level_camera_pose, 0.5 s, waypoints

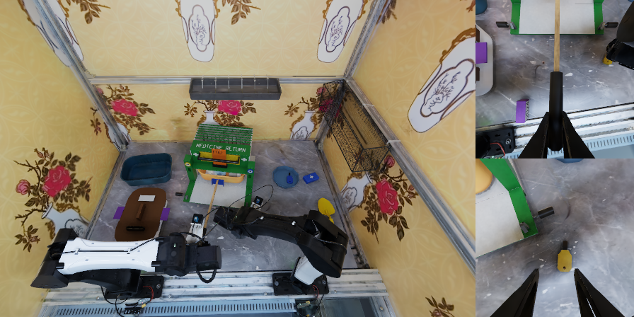R 61 826 344, 25 84 48, 88 2 -48, 51. L -128 745 226, 8 86 50, 99 0 -14, 18. Camera 895, 1 77 64, 100 -1 0
R515706336525584548588502452051 L468686306508586550599500486018

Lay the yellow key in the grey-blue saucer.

R518705336529582549586501449052 L468686306508586550599500486000
